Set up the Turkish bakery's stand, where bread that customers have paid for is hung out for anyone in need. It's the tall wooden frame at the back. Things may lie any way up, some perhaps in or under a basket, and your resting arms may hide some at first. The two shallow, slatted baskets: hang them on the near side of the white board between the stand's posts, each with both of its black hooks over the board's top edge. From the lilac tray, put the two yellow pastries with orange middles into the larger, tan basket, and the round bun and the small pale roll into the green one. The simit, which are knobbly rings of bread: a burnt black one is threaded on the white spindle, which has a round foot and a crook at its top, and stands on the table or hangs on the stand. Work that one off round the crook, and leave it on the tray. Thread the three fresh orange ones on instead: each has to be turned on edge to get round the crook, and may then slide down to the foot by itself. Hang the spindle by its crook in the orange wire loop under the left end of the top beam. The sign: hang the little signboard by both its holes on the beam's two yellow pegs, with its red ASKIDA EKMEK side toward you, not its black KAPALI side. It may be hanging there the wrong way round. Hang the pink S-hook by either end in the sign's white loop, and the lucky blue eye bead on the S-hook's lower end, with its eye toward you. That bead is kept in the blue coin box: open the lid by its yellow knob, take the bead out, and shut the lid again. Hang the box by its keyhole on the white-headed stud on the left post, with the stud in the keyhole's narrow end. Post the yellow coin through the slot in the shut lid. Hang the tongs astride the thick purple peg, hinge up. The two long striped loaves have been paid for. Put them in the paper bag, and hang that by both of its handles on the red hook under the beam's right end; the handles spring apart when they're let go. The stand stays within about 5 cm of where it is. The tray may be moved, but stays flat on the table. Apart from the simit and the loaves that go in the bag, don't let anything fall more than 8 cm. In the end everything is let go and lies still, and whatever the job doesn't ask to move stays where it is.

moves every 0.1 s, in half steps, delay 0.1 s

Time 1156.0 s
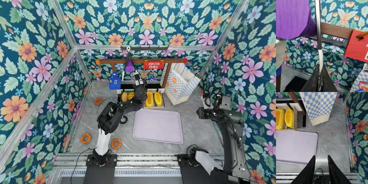C552 R603668337500582557600500500033 L499648403475475594595475518010

L497514497
L497514497
L497514497
L497514497
L497508497
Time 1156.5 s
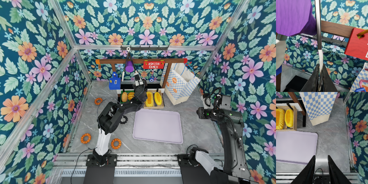C552 R603668337500582557600500500033 L499649403476475594595475518010

L497506499
L496504499
L496504499
L496502499
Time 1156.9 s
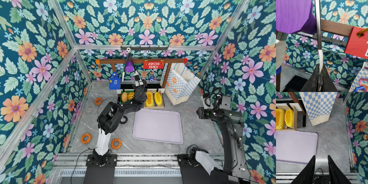C552 R603668337500582557600500500033 L500649403477475594595475517010

L496502499
L496502499
L496502499
L496502499
L496502499
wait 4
L496500501498498501517
L498500501498498501517
L498500501499500503514
L506498500499504504500
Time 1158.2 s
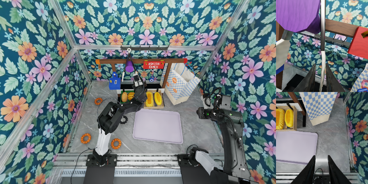C552 R603668337500582557600500500033 L498650403473476593594473520025

L511496501501506504500
L511494501501506504500
L514496491501506504500
L519498481501506504500
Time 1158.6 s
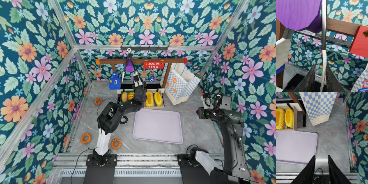C552 R603668337500582557600500500033 L498650403473477593594473521025

L519502473501506504500
L516496465
L515488462
L510480459506502498500
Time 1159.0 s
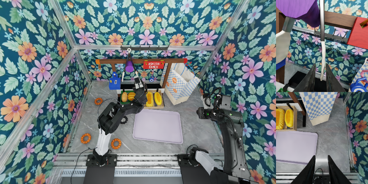C552 R603668337500582557600500500033 L500655401476478595595476519025

L507472456507500496500
L501470451507498496500
L503474442507498496500
L502480434506498498500
